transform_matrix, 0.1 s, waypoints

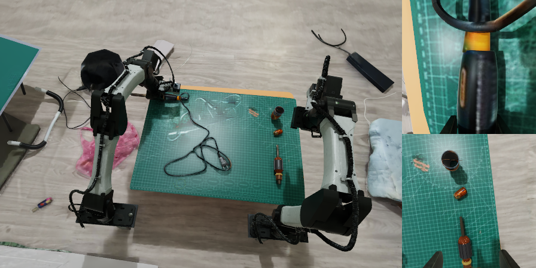R 316 -350 216, 39 -5 -92, -13 -99 0, 54. L 523 182 21, 18 -27 -95, -98 1 -19, 34. Camera -133 -30 942, 46 2 -89, 8 -100 2
right matrix: 0.912 -0.132 0.389 0.316 -0.122 -0.991 -0.049 -0.350 0.393 -0.003 -0.920 0.216; gripper: 0.054
left matrix: -0.059 -0.982 0.180 0.523 -0.962 0.008 -0.272 0.182 0.266 -0.189 -0.945 0.021; gripper: 0.034

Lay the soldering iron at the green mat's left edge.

right matrix: 0.910 -0.130 0.393 0.316 -0.121 -0.991 -0.049 -0.350 0.396 -0.003 -0.918 0.216
left matrix: -0.058 -0.985 0.164 0.513 -0.955 0.007 -0.296 0.186 0.291 -0.174 -0.941 0.084; gripper: 0.044
